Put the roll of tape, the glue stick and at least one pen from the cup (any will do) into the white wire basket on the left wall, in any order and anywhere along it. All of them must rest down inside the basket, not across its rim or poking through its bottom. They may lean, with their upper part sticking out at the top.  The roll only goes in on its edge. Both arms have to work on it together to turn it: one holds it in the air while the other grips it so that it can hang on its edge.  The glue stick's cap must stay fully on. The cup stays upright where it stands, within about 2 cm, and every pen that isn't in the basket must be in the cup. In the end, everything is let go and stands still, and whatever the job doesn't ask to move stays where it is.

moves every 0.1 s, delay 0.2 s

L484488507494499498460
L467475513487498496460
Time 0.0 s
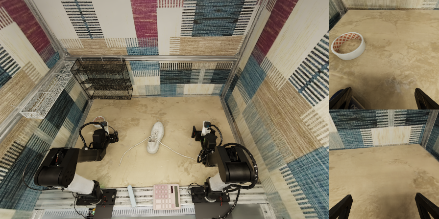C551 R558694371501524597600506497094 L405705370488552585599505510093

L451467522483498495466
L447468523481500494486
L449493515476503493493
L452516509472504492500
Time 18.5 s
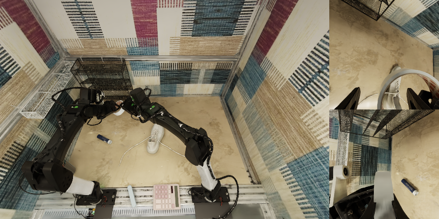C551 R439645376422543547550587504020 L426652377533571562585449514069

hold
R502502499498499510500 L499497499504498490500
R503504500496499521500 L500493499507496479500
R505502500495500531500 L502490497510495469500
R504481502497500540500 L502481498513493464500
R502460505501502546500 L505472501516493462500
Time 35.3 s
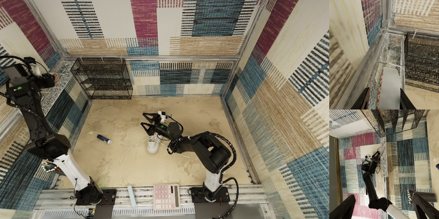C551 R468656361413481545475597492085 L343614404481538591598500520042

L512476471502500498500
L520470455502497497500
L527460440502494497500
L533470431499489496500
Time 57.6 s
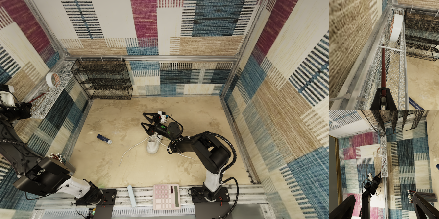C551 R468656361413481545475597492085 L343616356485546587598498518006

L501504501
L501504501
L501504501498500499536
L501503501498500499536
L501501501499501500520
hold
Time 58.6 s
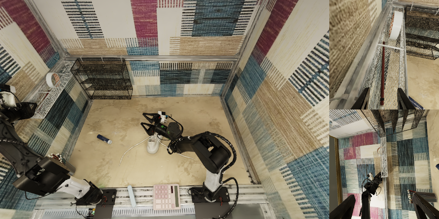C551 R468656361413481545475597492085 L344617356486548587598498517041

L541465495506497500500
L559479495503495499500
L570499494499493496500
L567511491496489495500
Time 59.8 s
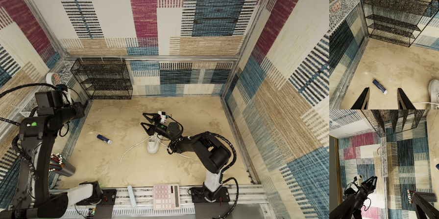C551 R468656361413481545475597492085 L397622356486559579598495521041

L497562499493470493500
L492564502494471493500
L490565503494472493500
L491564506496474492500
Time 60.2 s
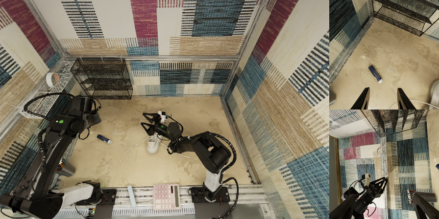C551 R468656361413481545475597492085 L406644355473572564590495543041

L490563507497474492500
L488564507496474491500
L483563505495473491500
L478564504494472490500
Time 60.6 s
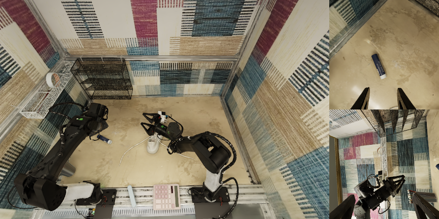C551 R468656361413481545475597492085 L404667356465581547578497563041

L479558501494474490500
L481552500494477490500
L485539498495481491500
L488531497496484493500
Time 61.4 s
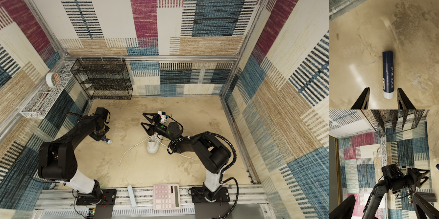C551 R468656361413481545475597492085 L394695358464591520550501587041

L497505492499496499500
L497505492499496500500
L497505492498496500500
L496505491498496500500
L497505491498497500500
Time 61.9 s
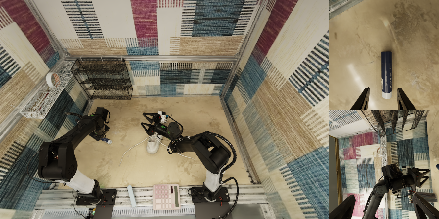C551 R468656361413481545475597492085 L394695358465591521549499587041

L497505491498497500500
L497505491498497500500
L497505491498497500500
L497505491498497500500
L497505491498497500500
L497503493498497500500
L497501495
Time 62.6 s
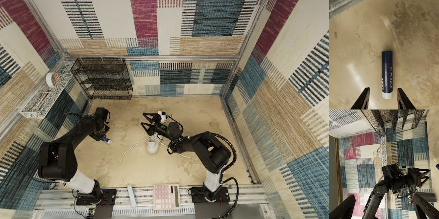C551 R468656361413481545475597492085 L394696358465591521548499588041

L497500496
L498500496
L498500497
L499500497
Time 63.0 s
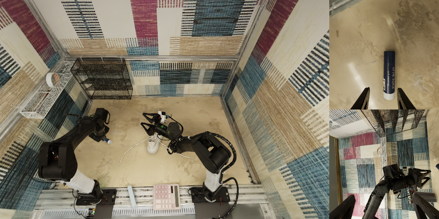C551 R468656361413481545475597492085 L394697357465591519547499588041

L499500497
L499500497
L499500497
L499500497
L499500497
L499500497
L499499498
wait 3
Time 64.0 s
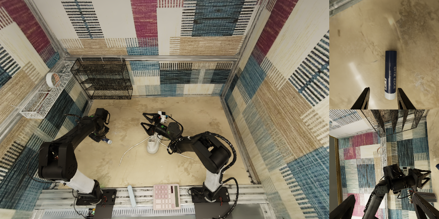C551 R468656361413481545475597492085 L393697356464592518546500589041

hold
L495511505501500500518
L492522511501500500518
L491531514501500500510
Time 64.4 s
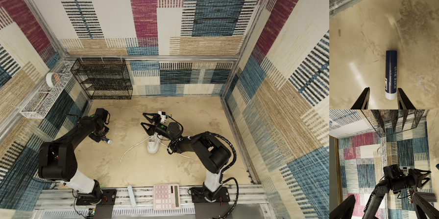C551 R468656361413481545475597492085 L393697356464592518546501589045

L493532517
L495527517
L497516515502503500500
L498513514502503500500
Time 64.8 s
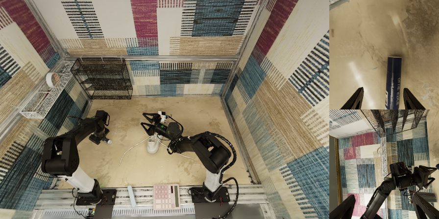C551 R468656361413481545475597492085 L390704357464592515543502590059

L498513511501503500500
L498514510501503500500
L498514509
L499513508
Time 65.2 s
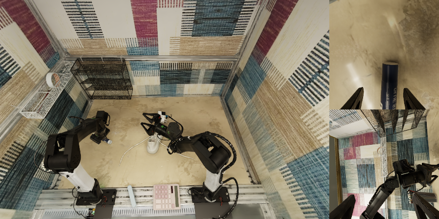C551 R468656361413481545475597492085 L389709361464592517543501590059

L499513508
L499513507
L499512507
L500509505
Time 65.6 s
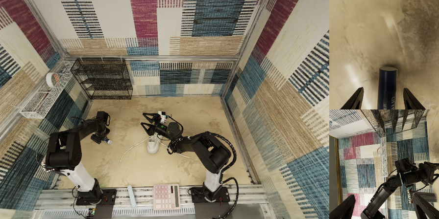C551 R468656361413481545475597492085 L388711362463591517543500590059

L501507504
L501505503
L501505503
L501505502
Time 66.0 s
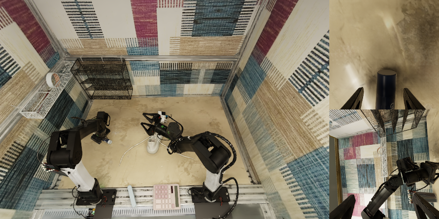C551 R468656361413481545475597492085 L388713363463591518544500590059

L502505502
L502505502
L502505502
L502505502
L502505502
L502505502
L501504501
L501502501
hold
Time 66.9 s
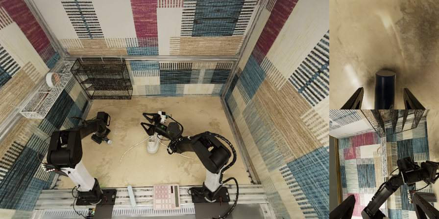C551 R468656361413481545475597492085 L388714363464591518545500589059

hold
L501500501500500499461
L501501501500500499461
L500501501500500500479
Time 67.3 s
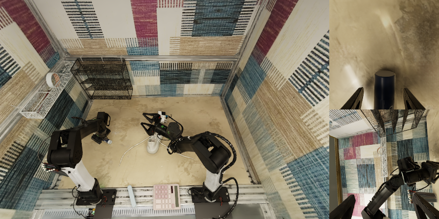C551 R468656361413481545475597492085 L388714364464591518545500589059

L500500501500500500493
L500500500500500500493
L500500500500500500493
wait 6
L500477500501501500490
L499454500502502501490
L497431500505506504490
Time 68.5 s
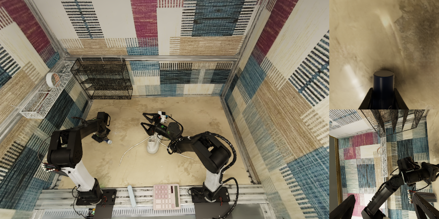C551 R468656361413481545475597492085 L388714364464592518545500589028

L495413503511510507490
L493408501515514510490
L490412498515516512490
L488415497514517514490
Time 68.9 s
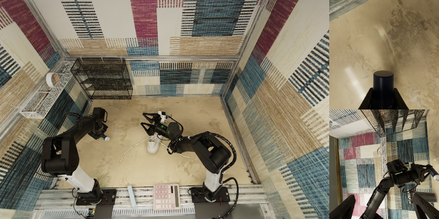C551 R468656361413481545475597492085 L388698364464590526551496586027

L487415499515518516490
L486412500516518516490
L487410500518518517490
L487408501519518516490
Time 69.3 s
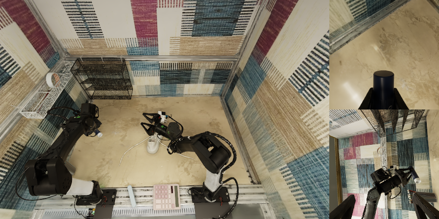C551 R468656361413481545475597492085 L387675363463582544566490574027

L490408502519519515490
L490408504520520515490
L491407505520521515490
L489407505521521515490
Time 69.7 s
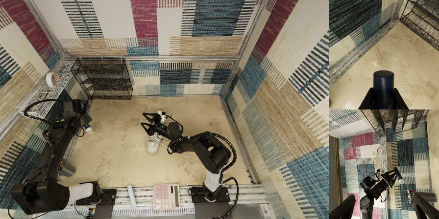C551 R468656361413481545475597492085 L382652362462569562578489561028

L489404506523521515490
L487403507524521515490
L488401508525522515490
L486400511526522515490
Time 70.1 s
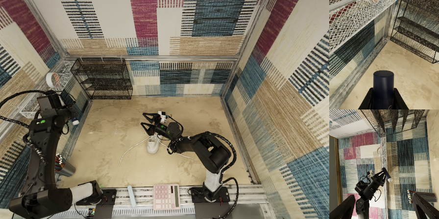C551 R468656361413481545475597492085 L377634362465558574587490549028

L486403514526522516490
L484407514525522516490
L484407512525522516490
L474419509522519515490
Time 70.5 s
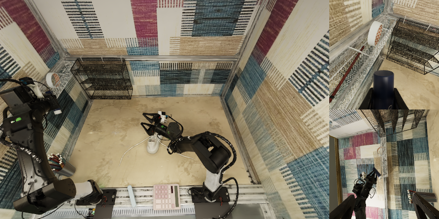C551 R468656361413481545475597492085 L366610364473539588594491533027

L465433507519517514490
L466457504512514511490
L471474503506512509490
L487486500501510507490
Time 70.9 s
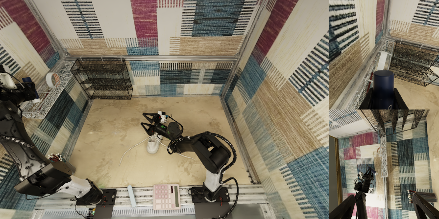C551 R468656361413481545475597492085 L350594366480524595597492523027

L499491496499509506490
L509488494500507506490
L512483494502506506490
L512480496504505507490
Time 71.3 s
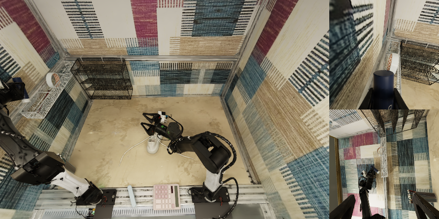C551 R468656361413481545475597492085 L340596367484527595598493518027

L510479497505504507490
L509480498505504506490
L508479498506503506490
L508479498506503506490
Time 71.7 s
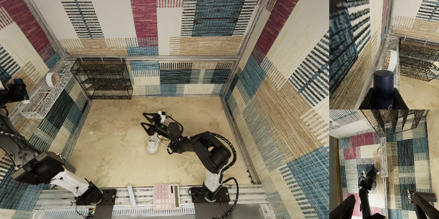C551 R468656361413481545475597492085 L341597367486529595598494516028

L508479498506503506490
L508479498506503506490
L508479498506503506490
L508479498506503506490
L508479498506503506490
L507479498506503506490
L506481498505502506490
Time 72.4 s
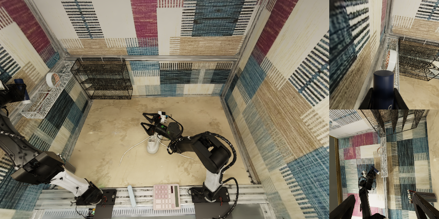C551 R468656361413481545475597492085 L341597367487529595599493516028

L505484497504501505490
L505485497503500504490
L505486497503500504490
L505486497503500504490
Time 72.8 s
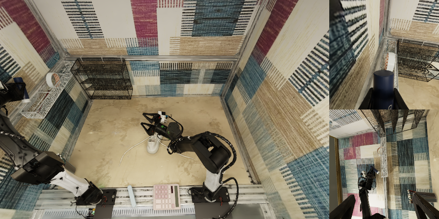C551 R468656361413481545475597492085 L342595367488527596599495514028

L505487497503500504490
L505487497503500504490
L505487497503500504490
L505488496502500503490
L505488496502500503490
L506488496502500503490
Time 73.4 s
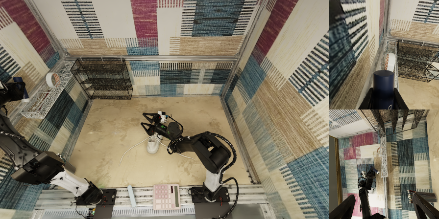C551 R468656361413481545475597492085 L341595367488526596599495513028

L505489496502500503490
L505489496502500503490
L505489496502500503490
L505502497496500502507
L505516498491500501500
L504529500485500499500
L501544503481499497500
L498550505479499496500
L498552505479499495500
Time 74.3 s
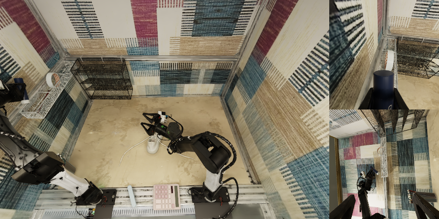C551 R468656361413481545475597492085 L343596366488530595599499513028

L498545504482499496500
L499532501486498497500
L500526500489499498500
L500523501490499498500
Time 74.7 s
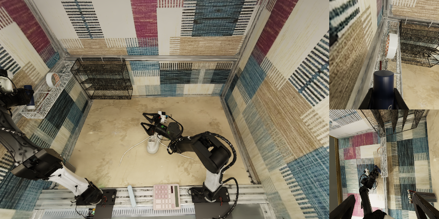C551 R468656361413481545475597492085 L343607367490546588599497513028

L499523502490499498500
L499524504490499498500
L499523504491499498500
L500521503491499498500
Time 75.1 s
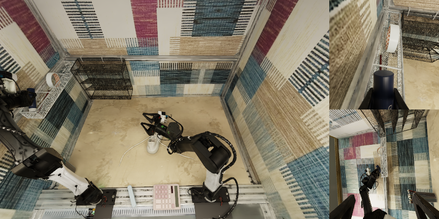C551 R468656361413481545475597492085 L343611367490551585599498513028

L500521502491499498500
L500520502492499498500
L500517502493499498500
L500514502495500498500
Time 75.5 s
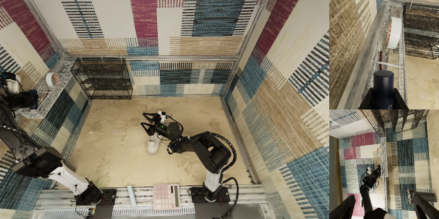C551 R468656361413481545475597492085 L343614368490555583599498514028

L500513502495500498500
L500513503495500498500
L500513503495500498500
L500512503496499498500
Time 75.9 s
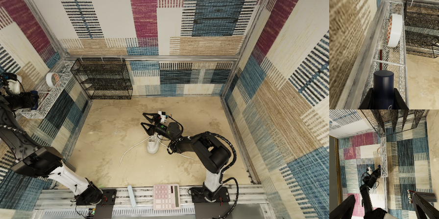C551 R468656361413481545475597492085 L343615367490556582599499514028

L500510502496499498500
L500510502496499498500
L501510502496499498500
L501510502496499498500
L501509502496499498500
L501509503496500498500
L501509503497500498500
L501510503497500498500
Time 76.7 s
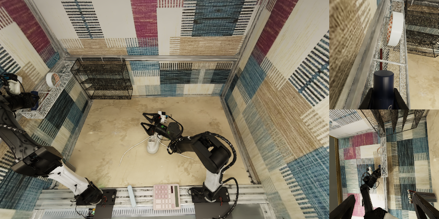C551 R468656361413481545475597492085 L343616367490557581599498514028

L501511503496500498500
L501511503496500498500
L501509503497500498500
L501509503497500498500
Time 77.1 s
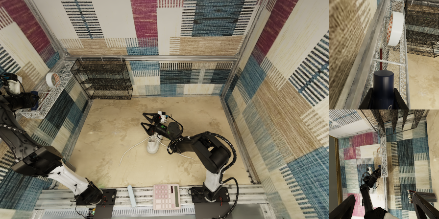C551 R468656361413481545475597492085 L342616368490557581599498514028

L501509503497500498500
L501510503497499498500
L501509503497500499500
L500509502497499498500
L500508501497499499500
L500508501497499499500
L500508501497499499500
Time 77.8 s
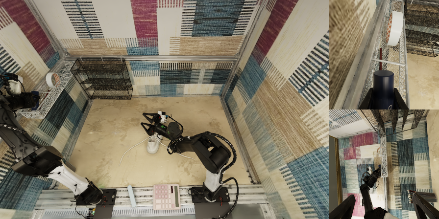C551 R468656361413481545475597492085 L343616368490558581599498513028

L500508501497499499514
L500508501497499499512
L500508501497499499508
L499506500
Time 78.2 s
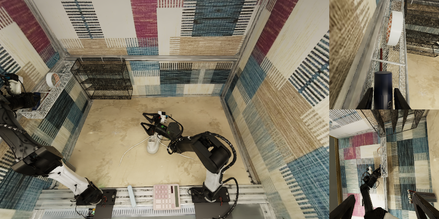C551 R468656361413481545475597492085 L343616368490558581599498513032

L499505500
L499504500
L500504500
L500504500
